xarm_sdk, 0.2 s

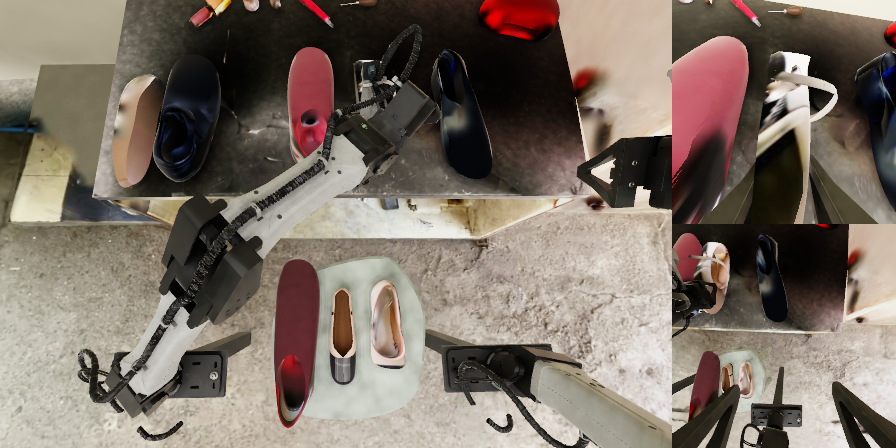R 275 -346 305, 42 4 -91, 4 -100 -2, 93. L 483 -81 77, 71 -4 -71, 5 -99 11, 41. Camera 135 2 638, 23 -1 -97, -2 -100 1
right.set_servo_cartesian([275.3, -345.9, 304.7, -178.8, -25.0, 1.9])
right.set_gripper_position(843)
left.set_servo_cartesian([482.9, -80.8, 76.7, 171.5, -44.4, 8.7])
left.set_gripper_position(371)

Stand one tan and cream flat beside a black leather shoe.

right.set_servo_cartesian([275.1, -345.7, 304.6, -178.7, -25.0, 1.9])
right.set_gripper_position(842)
left.set_servo_cartesian([480.7, -77.4, 106.6, 168.8, -46.1, 11.6])
left.set_gripper_position(137)
